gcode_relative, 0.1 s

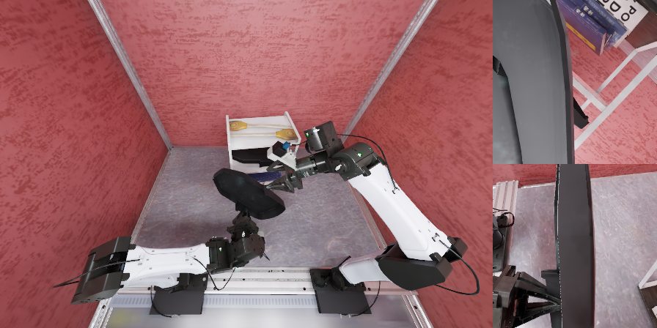R 242 -21 378, 5 83 -55, 100 -9 -4, 63. L 208 57 197, 96 -15 -25, -6 73 -68, 4. Camera -52 59 797, 64 -1 -77, 0 -100 1

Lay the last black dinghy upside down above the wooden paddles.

T1 G91 G1 X1.4 Y10.7 Z-8.5 A-0.1 B0.1 C-0.3 S63.5
T2 G91 G1 X0.0 Y0.0 Z0.0 A0.0 B0.0 C0.0 S0.0
